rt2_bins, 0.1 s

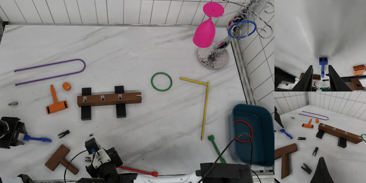R 148 89 108, 82 33 -46, 42 -90 10, 0. L 195 374 32, -2 -23 -97, 99 -14 1, 35. Camera 0 11 849, 42 -7 -90, -3 -100 6

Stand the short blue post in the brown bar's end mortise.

0 128 128 128 128 128 128 255 128 128 128 128 127 128 159
